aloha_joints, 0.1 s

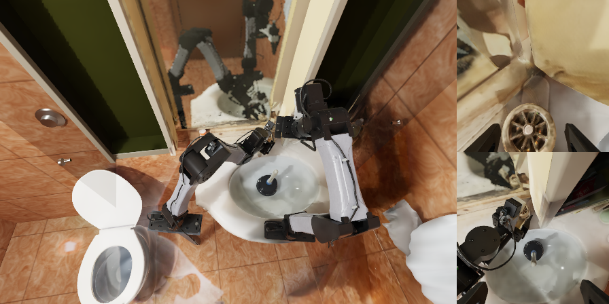R joints 15 77 100 -84 8 14, 280 -175 322, 48 0 -88, -2 -100 -1, 92. L joints -44 121 65 26 -6 -5, 408 -138 62, 69 -52 -51, -60 -80 1, 63. Camera -136 24 931, 46 2 -89, 7 -100 2
[-0.770, 2.106, 1.131, 0.451, -0.106, -0.088, 0.69, 0.260, 1.352, 1.745, -1.462, 0.134, 0.251, 1.00]

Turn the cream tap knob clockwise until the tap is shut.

[-0.862, 2.162, 1.196, 0.435, -0.454, -0.272, 0.69, 0.260, 1.352, 1.745, -1.462, 0.134, 0.251, 1.00]
